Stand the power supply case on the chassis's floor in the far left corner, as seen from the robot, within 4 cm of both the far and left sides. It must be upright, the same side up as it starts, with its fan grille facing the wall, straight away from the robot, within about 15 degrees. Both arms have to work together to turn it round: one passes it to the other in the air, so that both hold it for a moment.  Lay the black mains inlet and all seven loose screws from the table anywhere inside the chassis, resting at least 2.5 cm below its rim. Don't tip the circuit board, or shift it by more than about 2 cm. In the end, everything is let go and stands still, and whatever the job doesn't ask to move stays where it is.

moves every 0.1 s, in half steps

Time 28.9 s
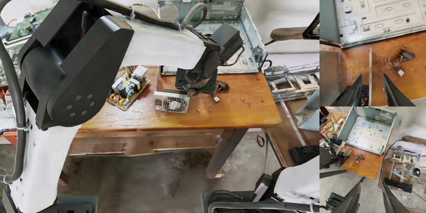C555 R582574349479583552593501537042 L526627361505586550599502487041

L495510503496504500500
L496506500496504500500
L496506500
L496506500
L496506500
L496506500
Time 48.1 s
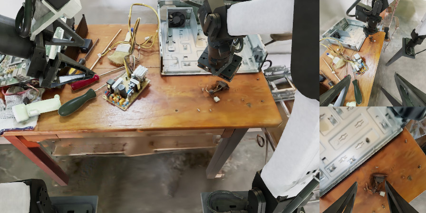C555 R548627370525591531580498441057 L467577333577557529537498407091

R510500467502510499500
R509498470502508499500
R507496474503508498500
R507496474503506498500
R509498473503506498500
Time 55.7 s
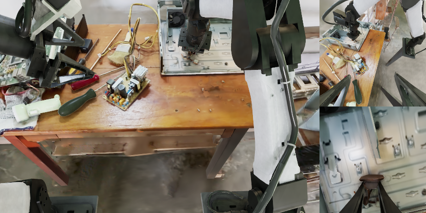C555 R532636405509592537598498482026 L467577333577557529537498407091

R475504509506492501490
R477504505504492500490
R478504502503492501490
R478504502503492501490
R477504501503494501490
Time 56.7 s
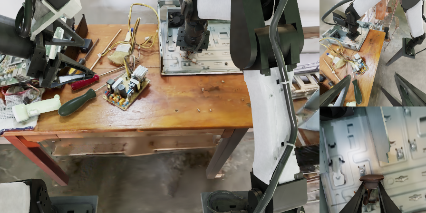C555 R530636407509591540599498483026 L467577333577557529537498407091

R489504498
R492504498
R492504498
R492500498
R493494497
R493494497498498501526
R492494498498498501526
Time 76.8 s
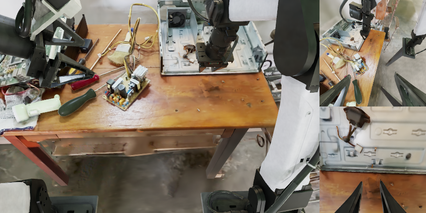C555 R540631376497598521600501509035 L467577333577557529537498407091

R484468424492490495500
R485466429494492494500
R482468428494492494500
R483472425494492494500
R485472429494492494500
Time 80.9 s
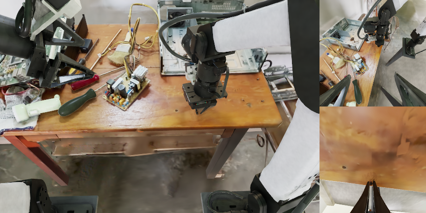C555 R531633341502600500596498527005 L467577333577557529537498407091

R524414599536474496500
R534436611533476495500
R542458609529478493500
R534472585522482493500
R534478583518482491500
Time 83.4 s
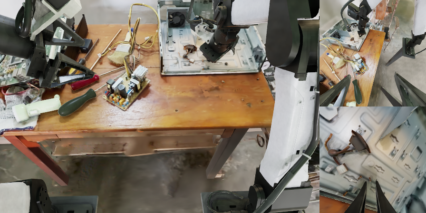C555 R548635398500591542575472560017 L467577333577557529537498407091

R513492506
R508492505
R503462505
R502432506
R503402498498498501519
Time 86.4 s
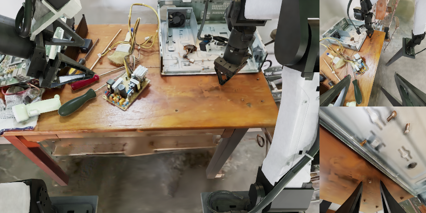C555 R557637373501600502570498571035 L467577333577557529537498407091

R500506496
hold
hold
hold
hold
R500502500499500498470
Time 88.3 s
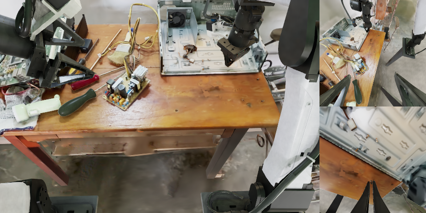C555 R557624380500600509580494559005 L467577333577557529537498407091

R505486582520534506500
R504488573518528505500
R505498563517526504500
R505504559517524504500
R504510557517522504500
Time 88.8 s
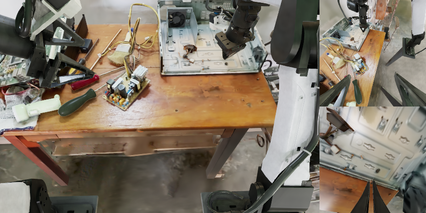C555 R557628391500598518589492546005 L467577333577557529537498407091

R505508544511518502500
R504504536511514502500
R503500531510512501500
R502498525510510501500
R502504518507508500500
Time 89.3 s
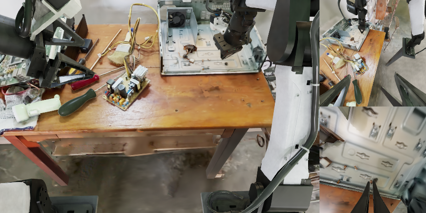C555 R558632396500597523592491539005 L467577333577557529537498407091

R503508515504506500500
R504514507
R503518505500506500500
R503512505
R504504502
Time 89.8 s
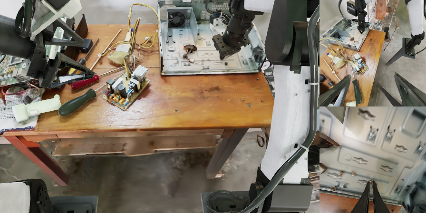C555 R558634397500597524592491538005 L467577333577557529537498407091

hold
R503500501500504500514
R503502501500502500512
R503502501502502499506
hold
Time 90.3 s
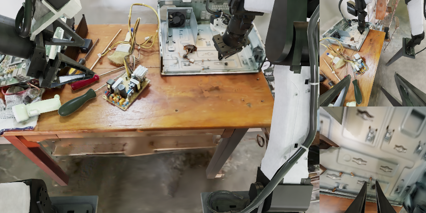C555 R558635397500597524593491536016 L467577333577557529537498407091

hold
R503496501
R501494502
R501494502
R501494502
R501494502
R501496502
R501496502
R501496502
R501496502
R500496500
R499496503
R500496500
R500496500
R500496500
R500496500
R500496500
R500496500
R500496500
R501496502
R499494503
R499494503
R499494503
R499494503
R499494503
R501494502
R499494503
R498466504500502500513
R498436504498504501513
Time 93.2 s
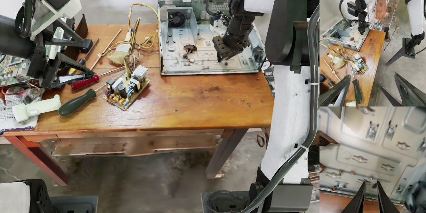C555 R558634395500598521593492536025 L467577333577557529537498407091

R482436505498516501506
R467450505497530502500
R456474490491540504500
R445488485488544503500
R443500485486546504500
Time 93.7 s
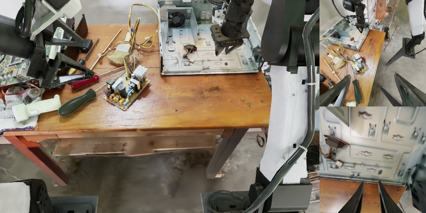C555 R554626393502599515598495521028 L467577333577557529537498407091

R446508483484548505500
R449518483482548505500
R452530481481546503500
R459536488482536502500
R467542490487528501500
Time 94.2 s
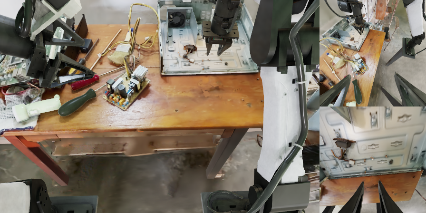C555 R545623389502600505600498493028 L467577333577557529537498407091

R475544495489520502500
R477548491489514502500
R477552486487510501500
R474556486487508501500
R475562483485508503500
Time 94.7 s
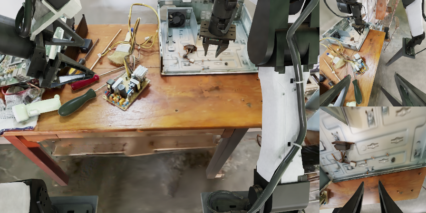C555 R544624389502600504599499483028 L467577333577557529537498407091

R475564483484508501500
R478560481484504501500
R480554484487502501500
R483548485487500501500
R483546485488500500500
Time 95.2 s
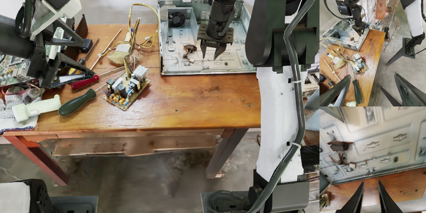C555 R543626388502600503598498480028 L467577333577557529537498407091

R484546486488498500500
R483546485488498500500
R487540487488498500500
R492524491492498503500
R495508496
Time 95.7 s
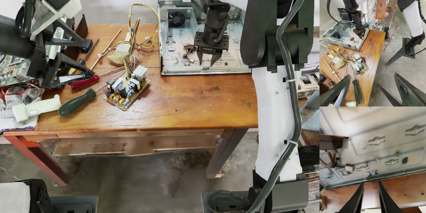C555 R541632386502600497598497481028 L467577333577557529537498407091

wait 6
R503496501
hold
hold
hold
R497506499502492499489
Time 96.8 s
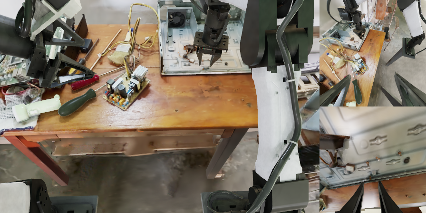C555 R541632386501600497598498481026 L467577333577557529537498407091

R493512500502486499488
R492514498502482499494
R492512503502484499500
R494512502502488499500
R495514503503492498500
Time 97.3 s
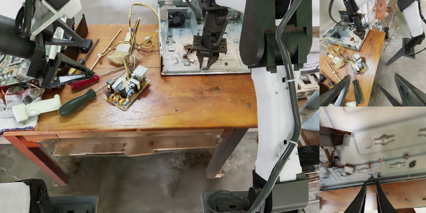C555 R540635386501600497599498487018 L467577333577557529537498407091

R496520500502494499500
R496512500502494499500
R497506502
R497502502
R497502502
R497504502
R497502502
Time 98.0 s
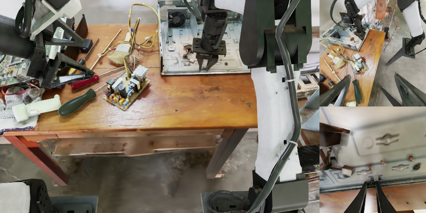C555 R540637385501600497599498489018 L467577333577557529537498407091

R497502502
R497502502
R497502502
R498502501
R498502501
R498504501500498500488
R498502501500498500488
R497502499
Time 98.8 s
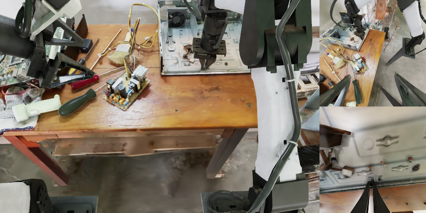C555 R540637386502600498599498490005 L467577333577557529537498407091

R497502499
R497502499
R497502499
R497502499500500500506
R497502499
R497502499
R497502499
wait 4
R499470513
R499440524502500499500
R518438553522494500500
R539456572540490500500
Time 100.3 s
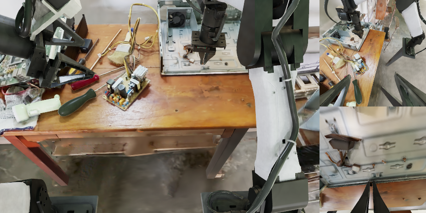C555 R539632388502600499600498492005 L467577333577557529537498407091

R560472564547486498500
R577464550546486497500
R578476547540488496500
R566496548533490495500
R543500527518494495500
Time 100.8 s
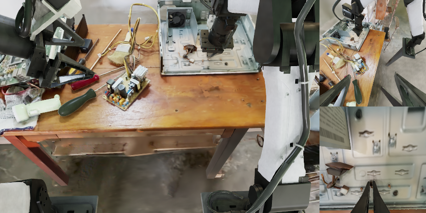C555 R546635401499596529600500501005 L467577333577557529537498407091

R531492508508498495500
R527484504505500497514
R527484502503502498512
R526484500503504498506
R524484501
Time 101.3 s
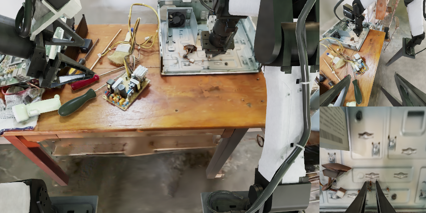C555 R548636402499595531600499505016 L467577333577557529537498407091

R524484501
R520484501
R511456502
R503426505
R507420486501486497519
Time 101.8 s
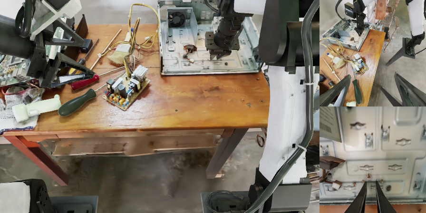C555 R551634398500597526600499504021 L467577333577557529537498407091

R515420476504474495519
R514438481505476497509
R516468459497470495500
R515498438488464496500
R508508442486468497500
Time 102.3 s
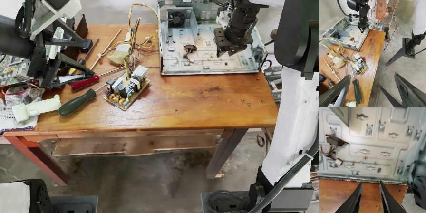C555 R556626389500597523598495519034 L467577333577557529537498407091

R512500445489466498500
R512494437491462497500
R510492449493468500500
R511492447492466498500
R513498439489462498500
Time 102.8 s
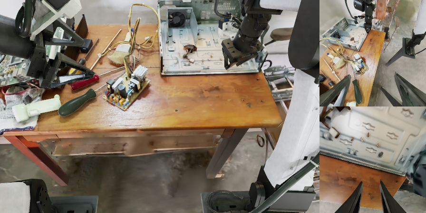C555 R560626377500599515592495538034 L467577333577557529537498407091

R509500447492468498500
R512498445492466498500
R515498438489462498500
R512498449492468498500
R515502445491466497500
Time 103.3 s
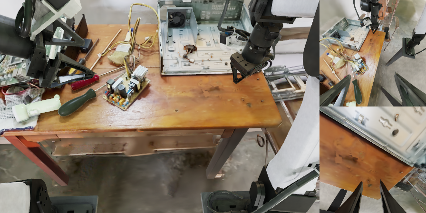C555 R564626364500600507583496556034 L467577333577557529537498407091

R515508443490466495500
R515508445490468495500
R513520465492476495500
R509530480495482496500
R506538487496488498500
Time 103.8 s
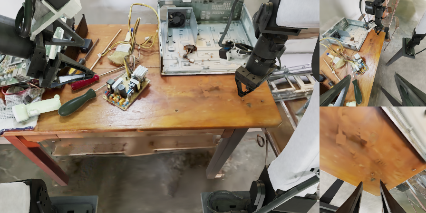C555 R566630355500600501573499568034 L467577333577557529537498407091

R505534492496492498500
R504530495496494498500
R502530496496494498500
R502532496494496499500
R503532493494496499500
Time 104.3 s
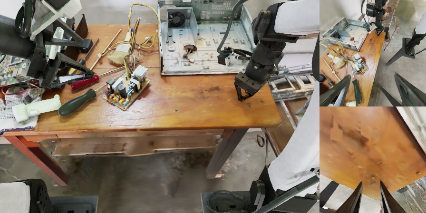C555 R567633355501600502571498571034 L467577333577557529537498407091

R503534493494496499500
R502536492492498498500
R501530494492498498500
R502526496493498500500
R501524497493500500500
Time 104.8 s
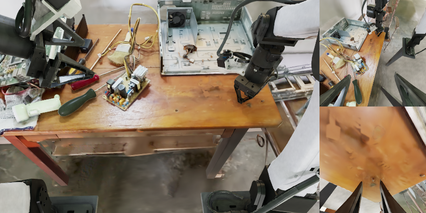C555 R567635354501600502570498572034 L467577333577557529537498407091

R501524497493500500500
R501524497493500500500
R501522497493500500500
R501516497
R501508502
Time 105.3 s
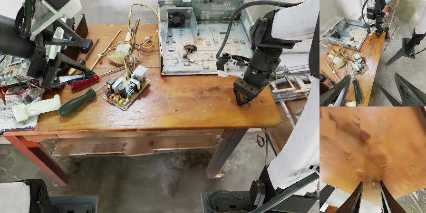C555 R567637353501600499570500572034 L467577333577557529537498407091

R499502503
R499502503
R498504504500500500470
R499504506500500500470
R497504502500500500489
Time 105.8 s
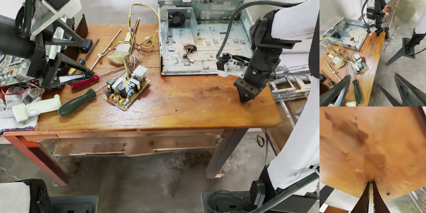C555 R568637354502600500570499572005 L467577333577557529537498407091

R497504502
R496504500
R496504500
R496504500
R496504500
R496504500
R496504500
R496472498502506503500
R496438498505512504500
R493404514513522506500
R494370547528532506500
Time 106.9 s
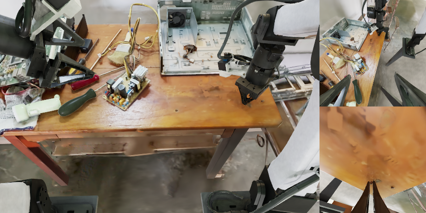C555 R567635350501600494572503570005 L467577333577557529537498407091

R489390586536536508500
R482428597533536510500
R476462596525536513500
R476480570515526512500
R475486571513526513500
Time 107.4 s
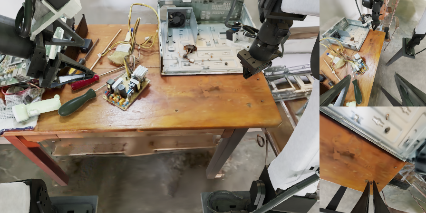C555 R568623366500599511585494553005 L467577333577557529537498407091

R470482583518526512500
R465480601520528513500
R468482576515522512500
R468482576515522512500
R468480583516524511500
